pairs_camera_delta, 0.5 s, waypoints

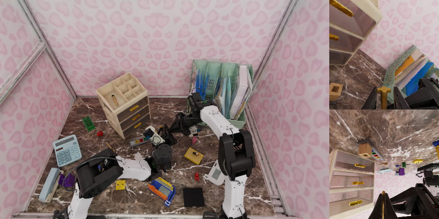R 33 102 890, -74 45 50, 4 77 -64, 5. L -4 90 867, -3 -76 64, 74 -45 -50, 26. Camera 912, -1 -63 -77

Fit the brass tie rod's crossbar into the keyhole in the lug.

R: position x=+1 y=+0 z=+1 rotation rx=+0.1 ry=+0.1 rz=+0.0 grip=-5 | L: position x=+0 y=+1 z=-1 rotation rx=+0.1 ry=+0.1 rz=+0.1 grip=-26
